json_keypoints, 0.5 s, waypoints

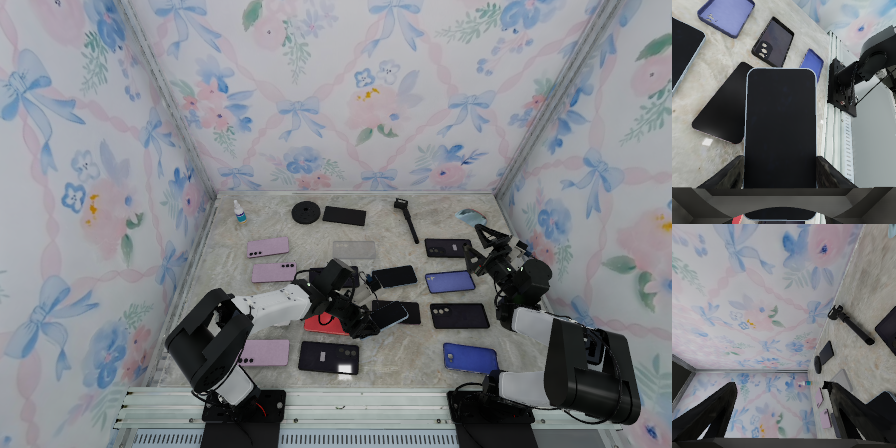R 375 -301 212, 92 38 0, 0 1 -100, 91. L 185 -16 92, -12 -77 -63, -85 -24 46, 69. Camera -117 75 885, 63 0 -78, 0 -100 0
{"right": {"points": [264.3, -346.7, 211.9, 375.1, -301.1, 268.0, 375.2, -300.1, 156.8]}, "left": {"points": [199.8, 76.6, 167.5, 147.2, -26.4, 112.7, 223.4, -5.0, 71.7]}}

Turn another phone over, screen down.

{"right": {"points": [254.3, -301.7, 210.3, 354.7, -236.5, 267.0, 354.8, -235.5, 155.1]}, "left": {"points": [235.7, 111.6, 197.2, 247.2, -10.3, 199.9, 265.6, 0.1, 156.3]}}
